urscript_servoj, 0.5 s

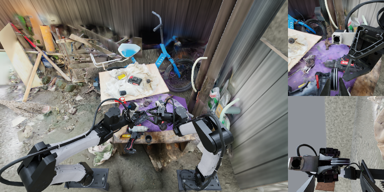R joints 23 104 37 76 -61 98, 301 -22 204, 9 99 8, 2 8 -100, 66. L joints -39 74 39 18 12 6, 300 28 215, 61 -74 -29, -78 -62 -5, 11. Camera -120 -12 852, 66 2 -75, 2 -100 -1
servoj([0.3967, 1.8214, 0.6524, 1.3299, -1.0723, 1.7045]) # right
rq_move(72) # right
servoj([-0.6779, 1.2851, 0.6765, 0.3060, 0.2027, 0.1131]) # left
rq_move(225) # left

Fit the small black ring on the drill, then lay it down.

servoj([0.4067, 1.8276, 0.6558, 1.3038, -1.0454, 1.6935]) # right
servoj([-0.6654, 1.2606, 0.6478, 0.3083, 0.2316, 0.1358]) # left
rq_move(237) # left
